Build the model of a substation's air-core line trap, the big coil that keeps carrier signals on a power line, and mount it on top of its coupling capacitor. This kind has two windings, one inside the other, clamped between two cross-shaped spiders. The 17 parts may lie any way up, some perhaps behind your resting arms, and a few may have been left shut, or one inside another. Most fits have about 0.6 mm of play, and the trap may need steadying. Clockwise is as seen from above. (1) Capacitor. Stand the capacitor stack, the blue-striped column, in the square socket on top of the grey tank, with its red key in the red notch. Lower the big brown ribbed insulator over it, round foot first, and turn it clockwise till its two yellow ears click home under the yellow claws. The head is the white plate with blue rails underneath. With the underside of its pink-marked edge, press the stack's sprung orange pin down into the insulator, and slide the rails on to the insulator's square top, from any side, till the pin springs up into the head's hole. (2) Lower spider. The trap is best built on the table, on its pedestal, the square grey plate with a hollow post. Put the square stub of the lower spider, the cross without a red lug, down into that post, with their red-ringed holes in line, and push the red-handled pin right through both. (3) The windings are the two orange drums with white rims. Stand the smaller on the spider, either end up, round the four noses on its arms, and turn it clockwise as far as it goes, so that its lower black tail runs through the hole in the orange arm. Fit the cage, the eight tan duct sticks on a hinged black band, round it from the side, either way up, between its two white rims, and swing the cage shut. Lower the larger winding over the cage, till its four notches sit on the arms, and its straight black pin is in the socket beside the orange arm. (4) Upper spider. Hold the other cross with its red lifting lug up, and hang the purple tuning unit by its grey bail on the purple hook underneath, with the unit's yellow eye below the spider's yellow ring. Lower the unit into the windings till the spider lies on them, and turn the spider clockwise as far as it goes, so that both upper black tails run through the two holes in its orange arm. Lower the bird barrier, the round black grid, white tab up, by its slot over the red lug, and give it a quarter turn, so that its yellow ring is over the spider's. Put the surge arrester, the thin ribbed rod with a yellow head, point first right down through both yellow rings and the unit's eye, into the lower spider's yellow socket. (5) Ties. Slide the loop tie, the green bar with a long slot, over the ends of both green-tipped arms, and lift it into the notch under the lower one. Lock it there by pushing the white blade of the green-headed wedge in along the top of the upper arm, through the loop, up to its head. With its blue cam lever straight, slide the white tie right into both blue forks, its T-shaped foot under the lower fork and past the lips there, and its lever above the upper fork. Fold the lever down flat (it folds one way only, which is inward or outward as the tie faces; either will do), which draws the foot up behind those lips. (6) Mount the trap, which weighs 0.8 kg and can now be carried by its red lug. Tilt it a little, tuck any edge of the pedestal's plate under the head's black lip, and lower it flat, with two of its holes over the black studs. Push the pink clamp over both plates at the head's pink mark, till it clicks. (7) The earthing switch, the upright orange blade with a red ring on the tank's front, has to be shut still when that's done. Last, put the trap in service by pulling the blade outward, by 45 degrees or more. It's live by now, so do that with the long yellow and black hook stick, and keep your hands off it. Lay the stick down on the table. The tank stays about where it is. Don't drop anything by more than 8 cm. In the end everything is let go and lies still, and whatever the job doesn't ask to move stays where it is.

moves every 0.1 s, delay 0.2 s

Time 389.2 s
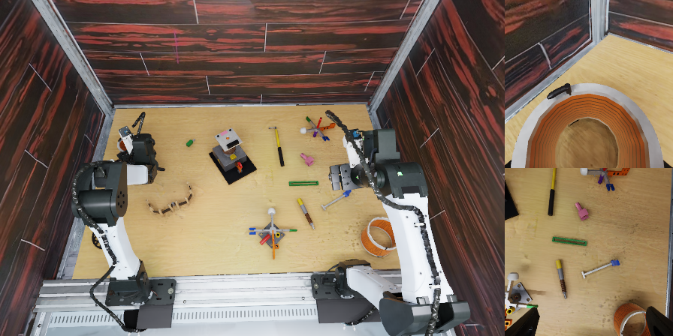C559 R568671348494585553598495518092 L390719402440545567577506564077

R474489509514490500500 L540474508506510484490
R470488509515489501500 L542474507506510481490
R473489507514490501500 L536472506506508483490
R470486506515489502500 L541466506507509482490
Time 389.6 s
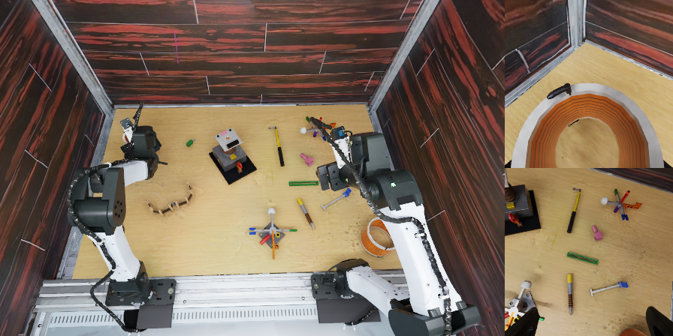C559 R558667350486577562595492531092 L399713406452548574582494557077

R468484505516489503500 L543464505508510480490
R472486504514491502500 L538468503507509483490
R468485502515490504500 L541467502506509481490
R467483501516489505500 L544466500505510480490
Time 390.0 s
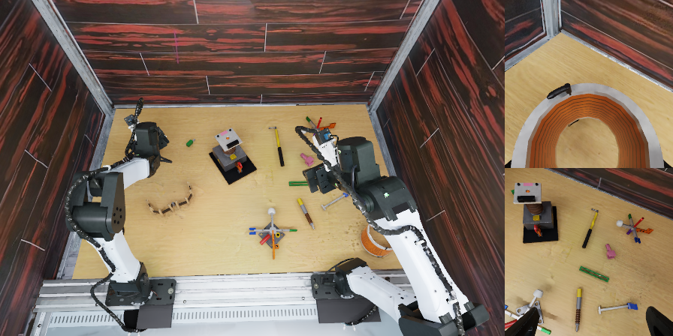C559 R547664350476569569590489543092 L409709407467552579584479549077

R471485500514491505500 L539467500505508482490
R469481498515490507500 L542465497505509481490
R466479497516490508500 L544464496504510480490
R470482496515491508500 L539467495504508482490
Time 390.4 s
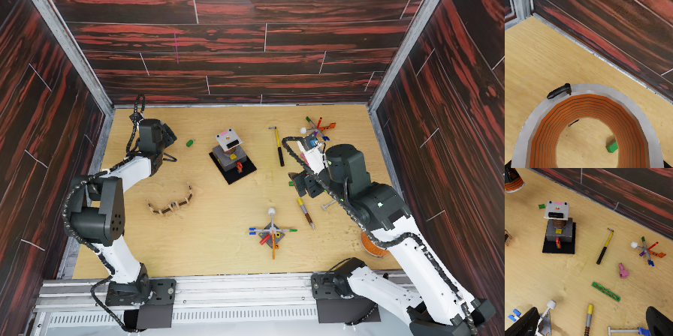C559 R537661348464560572584487553092 L420705408482554582584465541077

R468481494515490509500 L542464494503509481490
R467479492516490511500 L544463491503509480490
R471479492514491510500 L539465491502509482490
R469478490514491511500 L541463488502509480490
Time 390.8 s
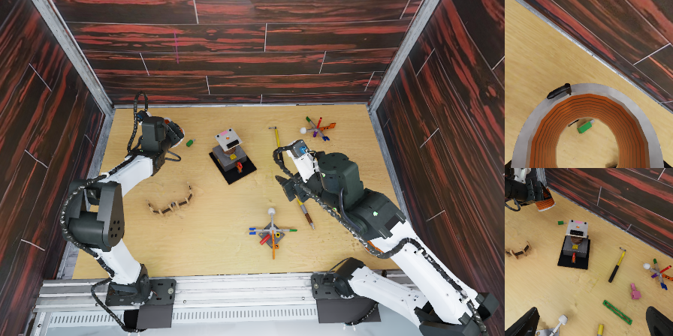C559 R527658345452549572578486561092 L430702407497556583580452535077

R469476490514491512500 L543461486501510479490
R473480491512492511500 L538464487501509482490
R474481492511493511500 L541461485500510481490
R476480494511494512500 L542461482499510480490
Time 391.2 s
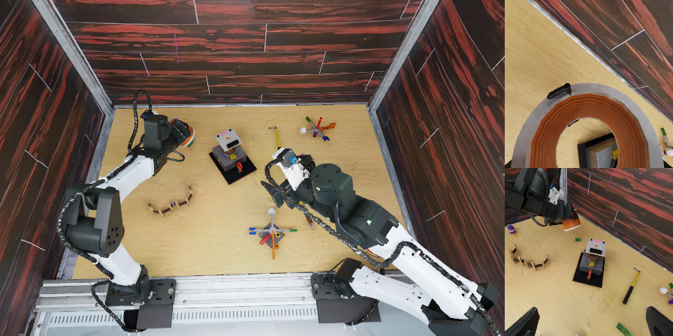C559 R517655340439538570571486569092 L441697404513556582574439530077

R479483494510495510500 L537463483499509482490
R482487499508496509500 L539462479498509481490
R485489504506498507500 L541461476497510480490
R488493505505498506500 L536463478497509482490
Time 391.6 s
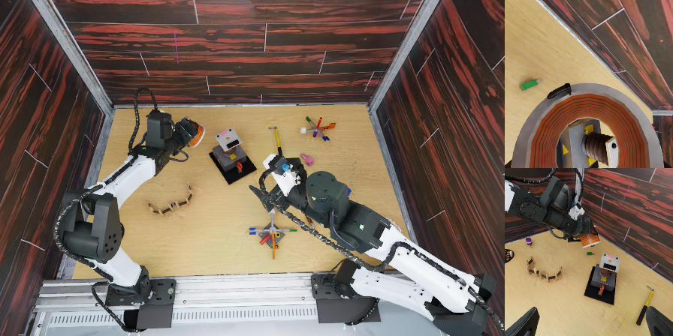C559 R509652337431529567566487574092 L451693400528556578566430526077

R491494503504498505500 L537461475496510481490
R494495501504499504500 L538460472495511481490
R497494499503499503500 L534462474496510483490
R497494499503499503500 L535461470495511482490
